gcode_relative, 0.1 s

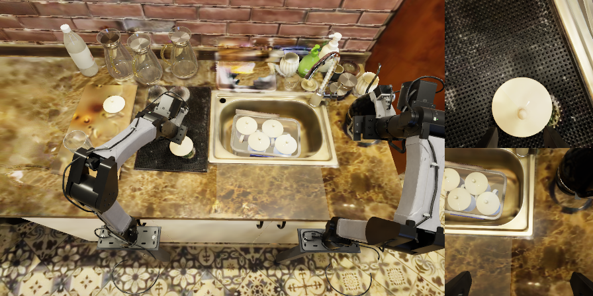R 275 -394 306, 48 0 -88, 1 -100 1, 92. L 363 200 102, 37 -16 -91, -38 -92 0, 43. Camera -140 47 964, 46 -2 -89, 1 -100 2

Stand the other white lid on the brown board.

T2 G91 G1 X-1.5 Y-0.3 Z-9.1 A0.1 B0.2 C0.0 S42.7
